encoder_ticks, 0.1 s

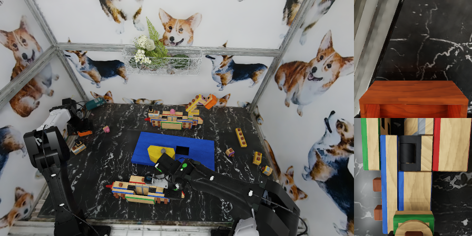R joints 55 88 62 -48 -8 -28, 163 -26 92, 3 28 -96, 100 -6 1, 30. L joints 21 139 118 -55 0 -2, 494 493 30, 24 10 -97, 39 -92 0, 84. Camera -49 -51 803, 65 0 -76, 2 -100 2
2674,3054,2749,1498,1960,1725,30,2292,3627,3395,1425,2044,2028,84

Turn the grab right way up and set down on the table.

2674,3054,2749,1498,1960,1725,0,2293,3629,3390,1432,2046,2032,84
